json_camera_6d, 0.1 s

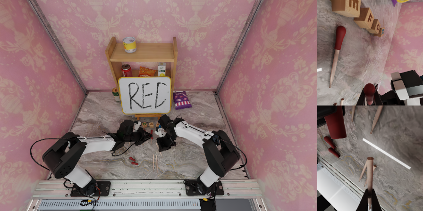R 11 265 817, -40 73 55, 82 2 57, 5. L -52 192 859, 82 10 57, 45 -72 -53, 12. Camera 874, -1 -63 -78
{"right": {"position": [0.011, 0.265, 0.817], "rotation": [-0.405, -0.683, 0.607, 0.822, 0.019, 0.570], "gripper": 0.005}, "left": {"position": [-0.052, 0.192, 0.859], "rotation": [-0.354, -0.692, 0.629, 0.454, -0.715, -0.531], "gripper": 0.012}}

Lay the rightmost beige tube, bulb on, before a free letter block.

{"right": {"position": [0.002, 0.247, 0.813], "rotation": [-0.426, -0.692, 0.582, 0.794, 0.023, 0.608], "gripper": 0.001}, "left": {"position": [-0.049, 0.194, 0.865], "rotation": [-0.357, -0.688, 0.632, 0.458, -0.719, -0.523], "gripper": 0.009}}
